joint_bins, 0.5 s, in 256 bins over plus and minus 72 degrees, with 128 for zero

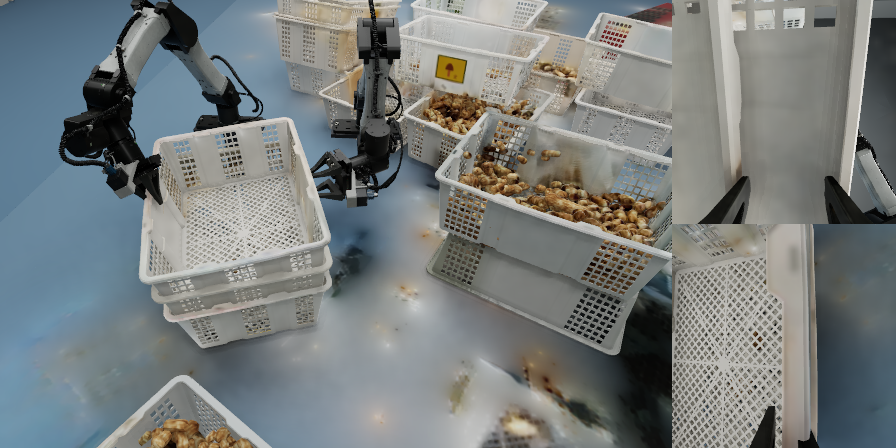R joints -15 122 99 -51 -31 -23, 474 -252 284, 35 43 -83, 27 -90 -35, 13. L joints 3 121 35 78 62 -84, 395 86 284, 52 -85 -6, 4 -4 100, 54. Camera 1200 188 911, -73 -4 -68, -6 100 0

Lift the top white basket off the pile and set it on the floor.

128 128 128 128 128 128 0 128 128 128 129 129 128 255
